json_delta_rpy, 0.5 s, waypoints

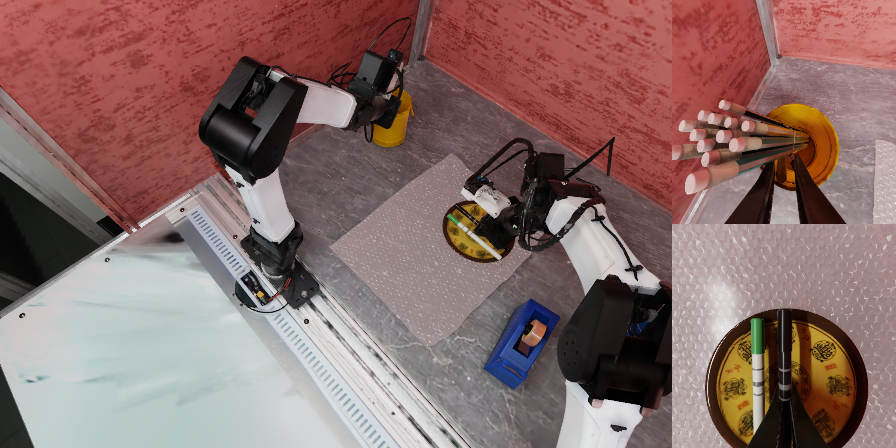R 383 72 26, -1 40 -92, 100 -1 -1, 8. L 414 420 126, 73 32 -61, 34 -94 -9, 21. Camera -99 -10 738, 31 37 -87, 75 -66 -2

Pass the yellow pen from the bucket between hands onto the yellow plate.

{"right": {"position": {"x": -0.2, "y": -0.4, "z": -2.1}, "rotation": {"roll": -0.1, "pitch": 0.1, "yaw": 0.2}, "grip": 0.00}, "left": {"position": {"x": -4.4, "y": 2.3, "z": -2.2}, "rotation": {"roll": 0.8, "pitch": 9.1, "yaw": 3.3}, "grip": 0.23}}
